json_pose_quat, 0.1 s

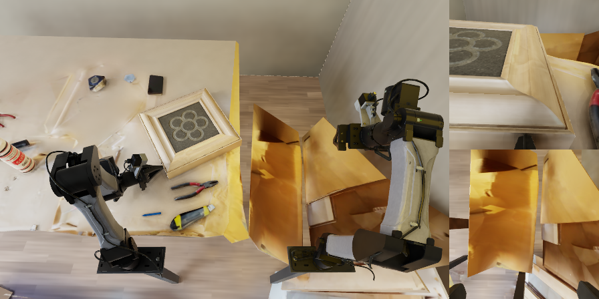R 275 -356 313, 44 2 -90, -2 -100 -3, 92. L 320 253 45, 45 -88 -16, -88 -47 7, 0. Camera -121 16 936, 51 -1 -86, -1 -100 1
{"right": {"position": [0.275, -0.356, 0.313], "rotation": [0.013, -0.975, 0.012, -0.224], "gripper": 0.092}, "left": {"position": [0.320, 0.253, 0.045], "rotation": [0.357, 0.664, -0.372, 0.541], "gripper": 0.000}}

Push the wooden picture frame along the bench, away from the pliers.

{"left": {"position": [0.324, 0.245, 0.045], "rotation": [0.359, 0.661, -0.379, 0.538]}}
